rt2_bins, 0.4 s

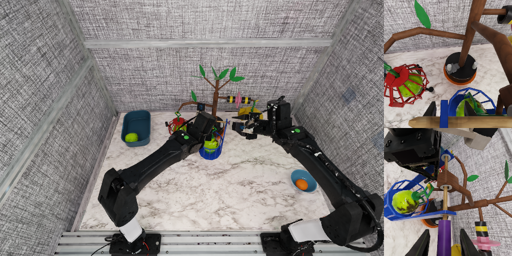R 378 -101 317, 57 70 -44, 67 -9 73, 39. L 403 34 271, 84 -13 -53, -15 -99 1, 34. Camera -123 70 887, 64 0 -77, 0 -100 -1

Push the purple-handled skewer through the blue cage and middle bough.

0 109 107 142 129 129 128 145 103 132 144 128 128 128 162
